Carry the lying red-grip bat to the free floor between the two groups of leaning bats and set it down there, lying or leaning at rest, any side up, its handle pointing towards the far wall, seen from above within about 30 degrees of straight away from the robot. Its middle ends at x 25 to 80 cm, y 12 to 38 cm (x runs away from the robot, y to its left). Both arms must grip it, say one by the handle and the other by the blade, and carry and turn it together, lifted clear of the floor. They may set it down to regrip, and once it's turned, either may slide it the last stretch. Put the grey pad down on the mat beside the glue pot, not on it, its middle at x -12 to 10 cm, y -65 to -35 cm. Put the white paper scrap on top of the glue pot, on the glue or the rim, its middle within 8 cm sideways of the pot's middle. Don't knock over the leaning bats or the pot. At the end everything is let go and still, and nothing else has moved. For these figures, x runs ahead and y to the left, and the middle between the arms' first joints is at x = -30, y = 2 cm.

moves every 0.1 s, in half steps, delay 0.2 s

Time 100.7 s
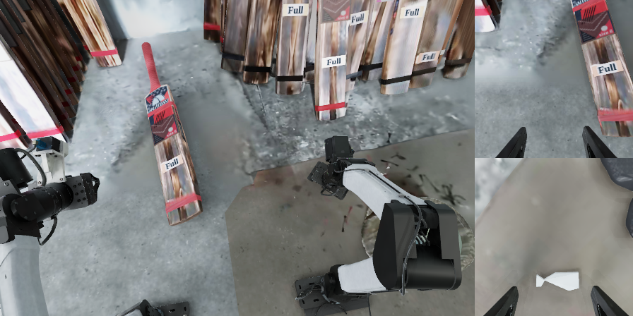C565 R576693322512597523579504439075 L412634295488581557599502517059

R499512494
R499506496
R499506496
R497506493
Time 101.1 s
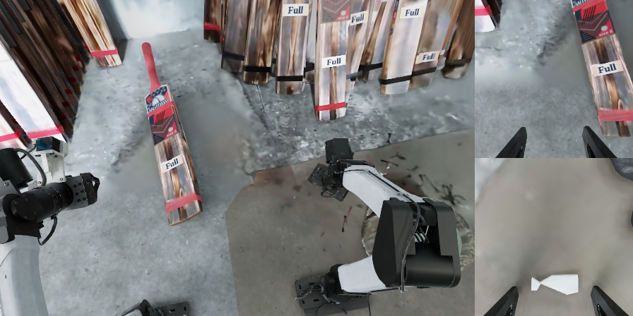C565 R576695321511597522579505439075 L412634295488581557599502517059

R497506493
R497506493
R499506494
R499506494
R497506493
R497506493
R497506493
R497506493498500502495
R497506493498500502495
R497506493496500501492
R497506493496500501492
R497506493496500501492
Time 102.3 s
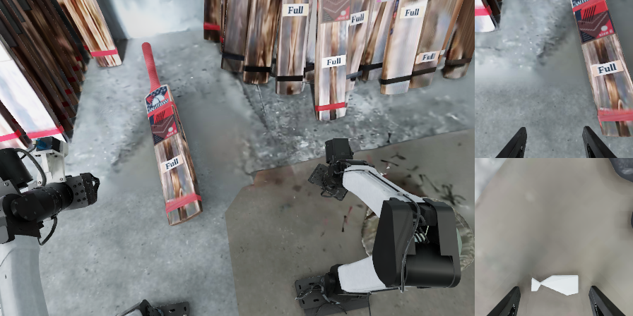C565 R577695321511597522579505439069 L412634295488581557599502517059

R499504496498500502492
R499504496498500502492
R499504494498500502492
R499504494498500502492
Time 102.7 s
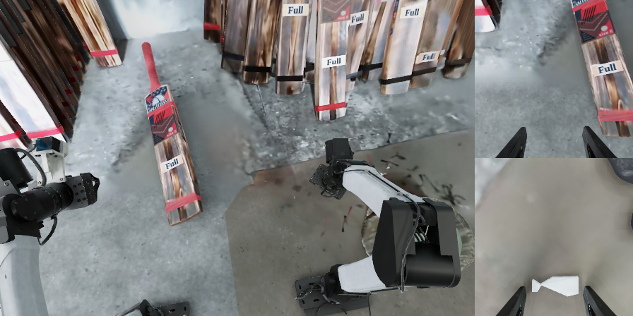C565 R577695321511597523579505439057 L412634295488581557599502517059

R499504494496500501492
R497504493496500501492
R497504493496500501492
R497504493496500501492
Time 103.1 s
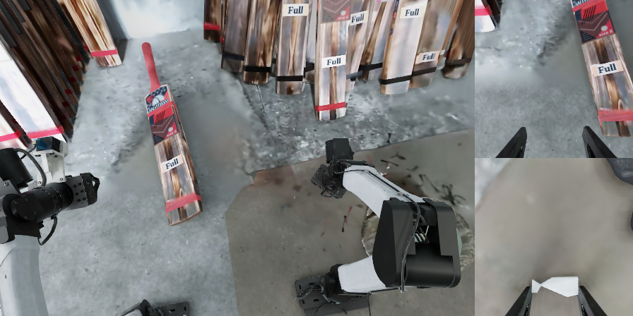C565 R577695322511597523579505439046 L412634295488581557599502517059

R497504493496500501495
R497504493496500501495
R497504493496500501506
R497504493
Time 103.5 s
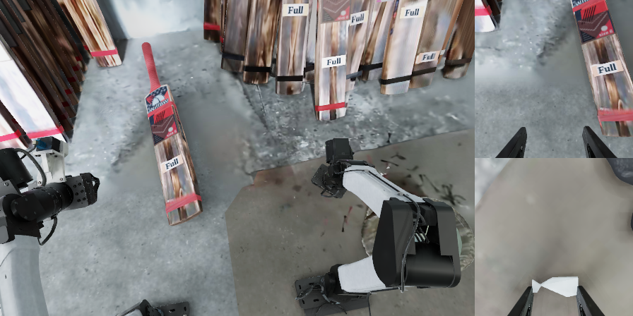C565 R577695322511597523579505439045 L412634295488581557599502517059

R497504493
R497504493
R497504493
R497504493
R497504493
R497504493
R497504493
R497504493
R497504493
R497504493
R497504493
R499492496498500500500
R498480498502500500500
R500450500506500499500
R502422502511500498500
R508382499517500495500
R517348509528500493500
R536336494528500489500
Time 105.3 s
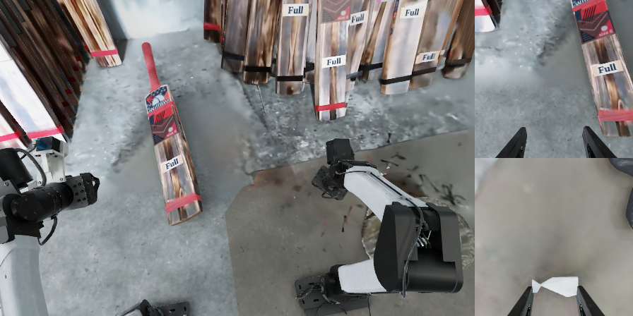C565 R576691319510597521580505440045 L412634295488581557599502517059

R554340473523502486500
R573362446511502482500
R582376429504500480500
R589384423498498479500
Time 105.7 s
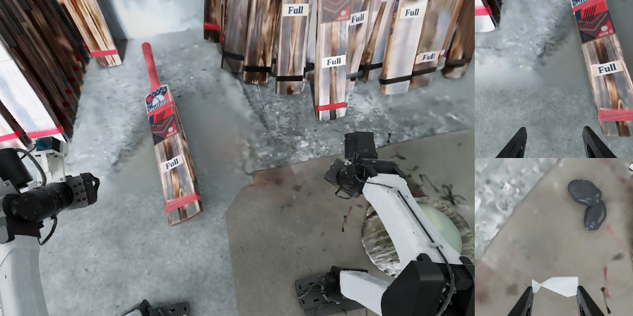C565 R582669315513594532579510439045 L412634295488581557599502517059

R589384423496494479500
R589384425497492481500
R587386424497490483500
R578406429499488486500
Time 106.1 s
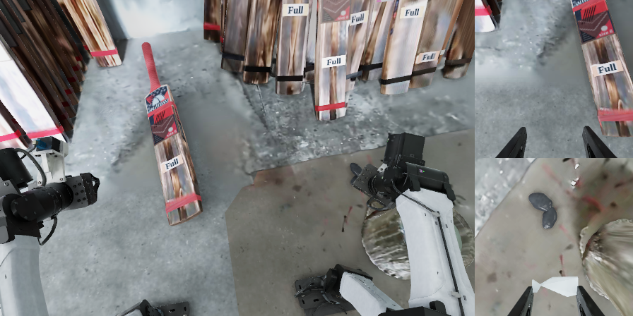C565 R597655303520594528577503436045 L412634295488581557599502517059

R568426437501486486500
R561440444502484488500
R539448464504484487500
R544450469509484485500
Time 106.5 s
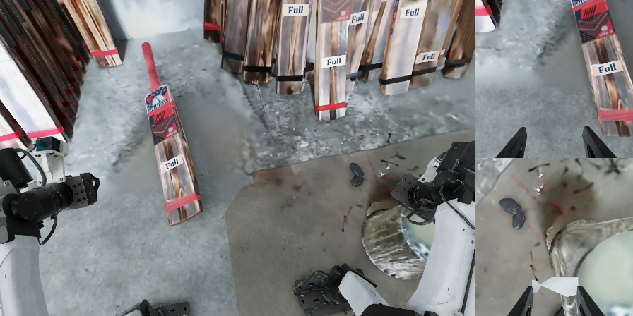C565 R610647292522595523576499435045 L412634295488581557599502517059

R552458469509486485500
R569458458509490483500
R575464459509490481500
R574470465510486479500
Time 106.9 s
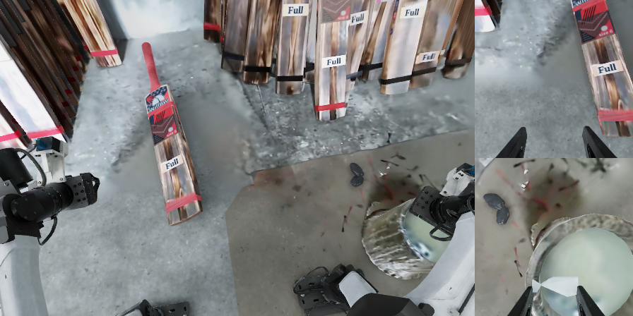C565 R619646283522595523576498436045 L412634295488581557599502517059

R561470479512486480500
R550478491509486485500
R541488499505488493500
R534496502502490498500
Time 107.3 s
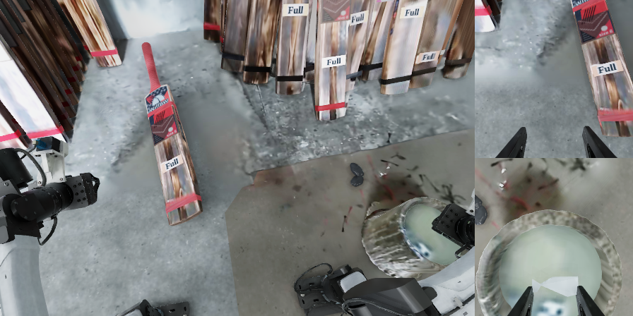C565 R627647276522594524577498437045 L412634295488581557599502517059

R530494503500492500500
R523488506501494496500
R519484508501496496500
R517478507503498492500
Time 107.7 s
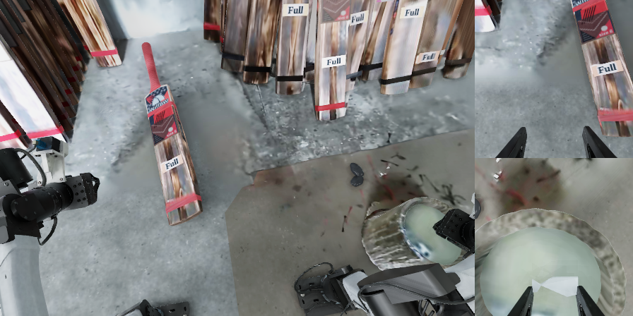C565 R630653276514597522579503439045 L412634295488581557599502517059

R517478507503498492500
R515478507503498492500
R515476505503498492500
R515478505503500492500
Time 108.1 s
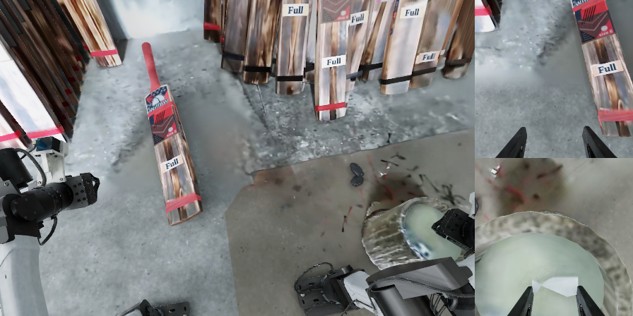C565 R631655276510597521580505440045 L412634295488581557599502517059

R513478504503500492500
R513478504503500492500
R513478504503500492500
R513476504503500492500
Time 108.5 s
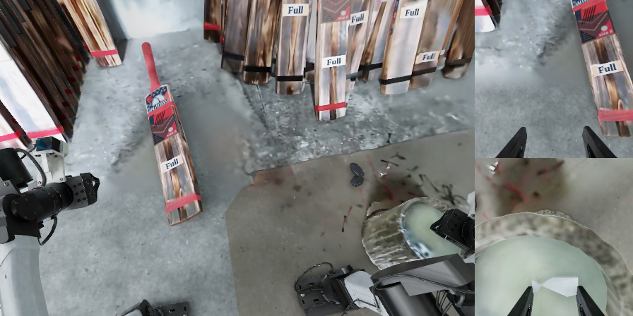C565 R631657276508598520579506440045 L412634295488581557599502517059

R513476504503500492500
R513478504504500491500
R513476504504500491500
R513478504504500491500
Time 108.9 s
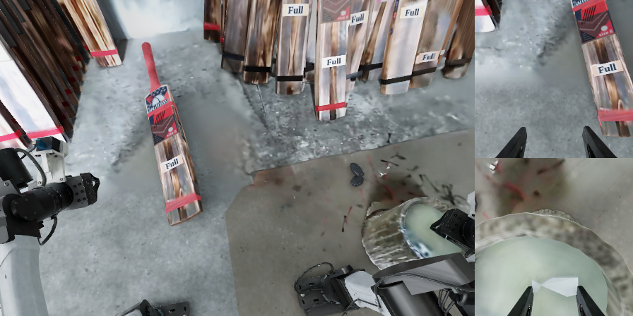C565 R631657276507598520579506440045 L412634295488581557599502517059

R513478504504500491500
R511480504503500492500
R508486503503500494500
R504490501
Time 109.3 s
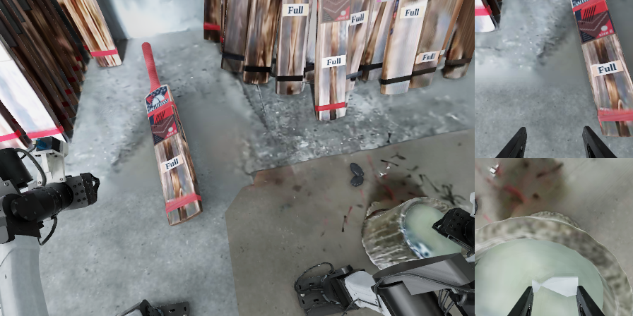C565 R632655277509597521579505440045 L412634295489581557599502517059

R500494500
R500496500
R500496502
R500496502
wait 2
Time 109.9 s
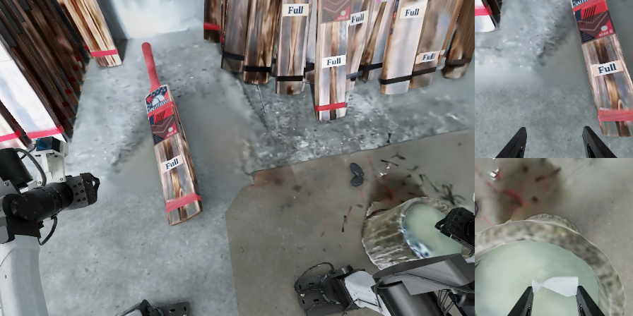C565 R633654277510597521579505440045 L412634295489581557599502517059

hold
hold
hold
R500500500500498500519
R500500500500500500519
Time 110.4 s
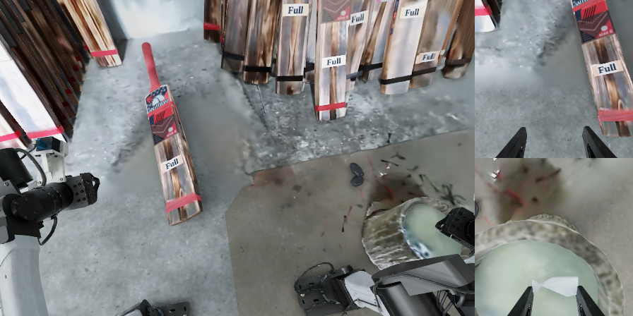C565 R633654277510597521580505440045 L412634295489581557599502517059

R500500500500500500512
hold
hold
hold
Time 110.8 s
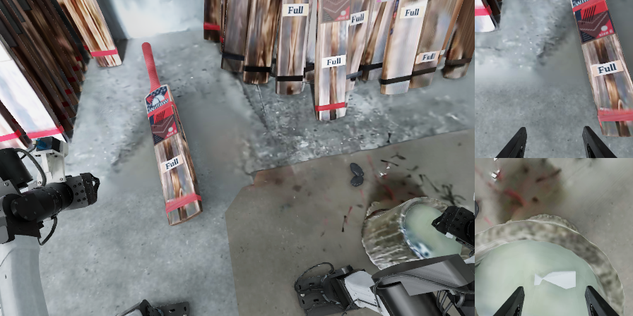C565 R633654277510597522580505440063 L412634295489581557599502517059

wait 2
R500490500
R500480500
R498458500500500498500
R492446497
R474428499498500502500
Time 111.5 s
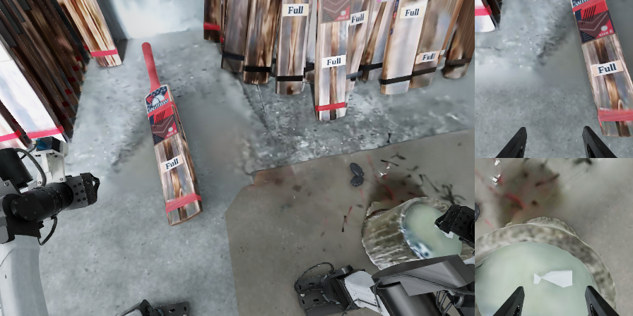C565 R634650278513596523580503440063 L412634295489581557599502517059

R457420500497500504500
R438440507497500508500
R428462507494502511500
R430482506492504513500
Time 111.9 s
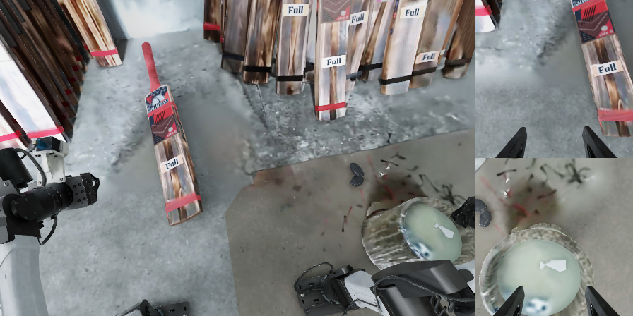C565 R632635280518595526581501441063 L412634295489581557599502517059

R443490502492508511500
R462496497492510509500
R470500497493510507500
R476500498493508507500
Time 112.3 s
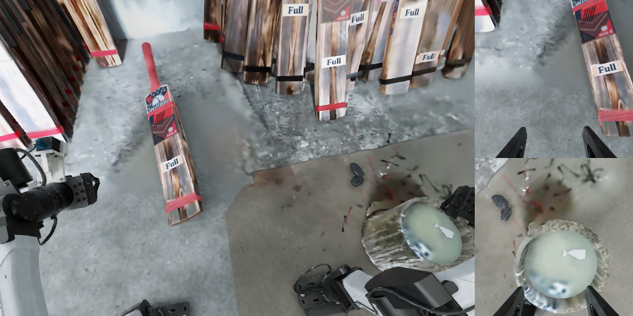C565 R622632282514596526582503443063 L412634295489581557599502517059

R478502500493506507500
R480502500493506505500
R482502499493506505500
R482502499493506505500
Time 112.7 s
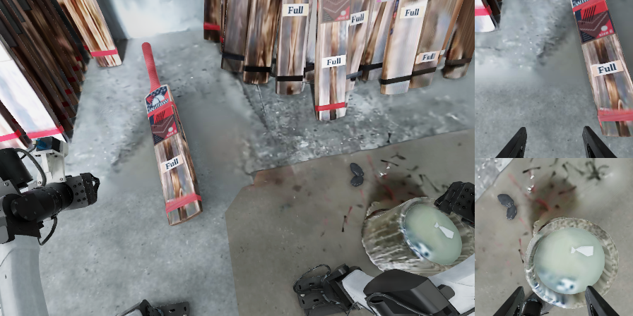C565 R619631284513596525581504442063 L412634295489581557599502517059

R484500499493506503500
R489502496493506503500
R493504493493506503500
R497506491494506501500
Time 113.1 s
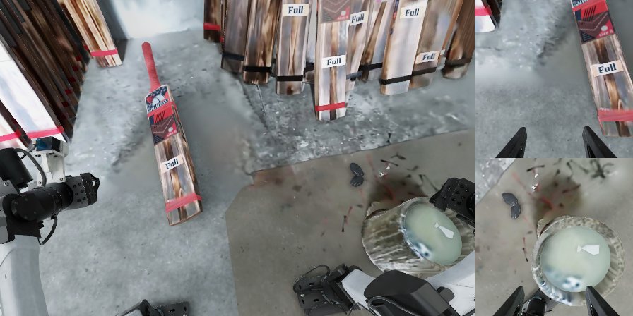C565 R617630285511596524581505442063 L412634295489581557599502517059

R497506491494504501500
R497506491496504501500
R499506492496504501500
R499506494
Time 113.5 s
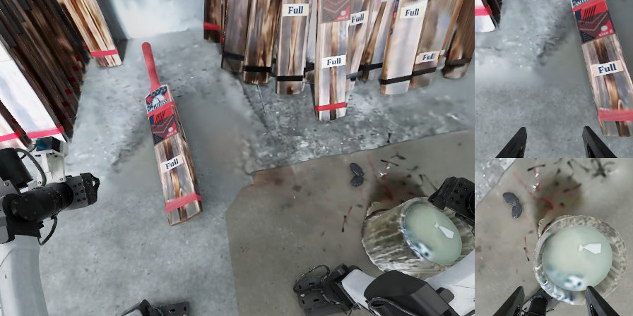C565 R617630285511596524581505441063 L412634295489581557599502517059

R499506496
R499506496
R498506498
R498506500
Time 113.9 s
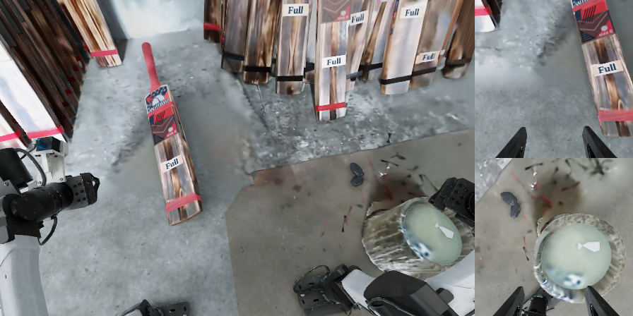C565 R617630284512597523580504440063 L412634295489581557599502517059

R498504500
hold
hold
hold
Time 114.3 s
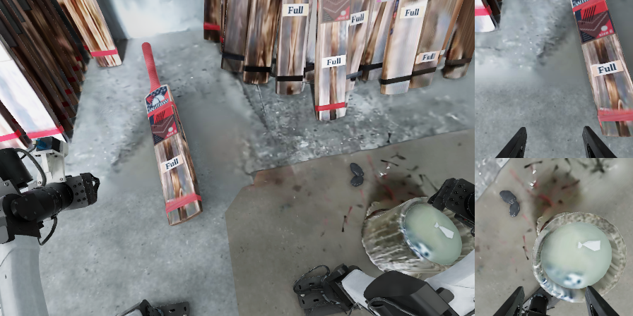C565 R616631284511597522580505440063 L412634295489581557599502517059

hold
hold
hold
hold
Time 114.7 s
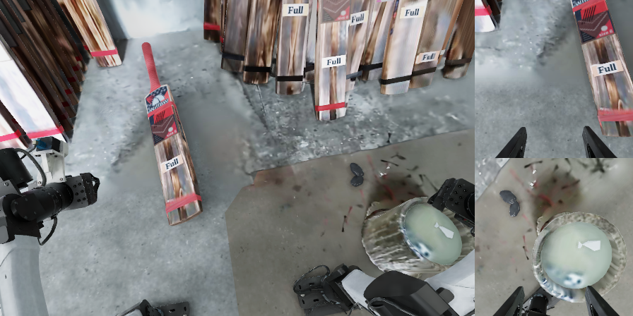C565 R616631284511597522580505440063 L412634295489581557599502517059

hold
hold
hold
hold
